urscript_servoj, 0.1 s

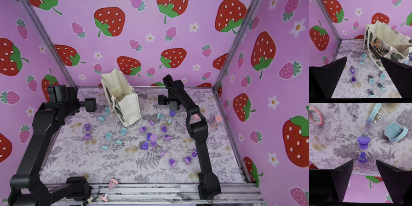R joints 18 137 130 -69 10 -161, 508 -174 98, 28 -10 -95, 5 100 -9, 56. L joints 1 69 76 -44 0 0, 353 311 310, 80 2 -60, 2 -100 0, 86. Camera -116 -43 872, 63 -1 -78, -1 -100 0
servoj([0.3113, 2.3989, 2.2746, -1.2014, 0.1796, -2.8139]) # right
rq_move(90) # right
servoj([0.0116, 1.2044, 1.3273, -0.7657, -0.0069, -0.0027]) # left
rq_move(0) # left

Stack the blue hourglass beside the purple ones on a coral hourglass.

servoj([0.2947, 2.3912, 2.1899, -1.0964, 0.1593, -2.8198]) # right
